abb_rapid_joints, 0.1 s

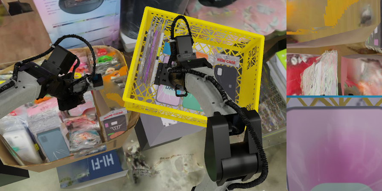R joints 8 108 69 -36 0 22, 389 -252 25, 26 4 -96, -22 -97 -10, 77. L joints -32 118 78 -36 19 41, 333 37 10, 2 -39 -92, -97 -24 8, 22. Camera 51 -79 928, 30 -8 -95, -3 -100 8
T_ROB_R: MoveAbsJ [8.4,107.9,69.2,-36.1,-0.2,22.2], vmax, fine, tool0;
T_ROB_R: g_MoveTo 76.6;
T_ROB_L: MoveAbsJ [-32.2,118.1,78.5,-36.5,18.7,40.7], vmax, fine, tool0;
T_ROB_L: g_MoveTo 21.6;

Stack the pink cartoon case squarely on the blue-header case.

T_ROB_R: g_MoveTo 65.3;
T_ROB_L: g_MoveTo 12.7;
